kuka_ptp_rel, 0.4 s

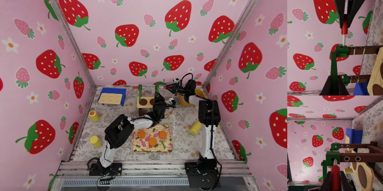R joints 2 134 93 40 -74 90, 544 -130 203, 26 97 0, 0 0 -100, 16. L joints -52 118 77 37 -51 90, 437 -46 236, 100 -2 -4, -3 3 -100, 12. Camera -116 63 893, 64 0 -77, -1 -100 0

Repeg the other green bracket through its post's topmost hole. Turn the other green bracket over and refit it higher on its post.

R: PTP_REL {A1 0.06, A2 0.01, A3 -0.20, A4 0.61, A5 0.08, A6 0.46}
R: GRIP(0.0)
L: PTP_REL {A1 0.00, A2 0.76, A3 -0.81, A4 1.55, A5 0.00, A6 -0.01}
L: GRIP(0.0)
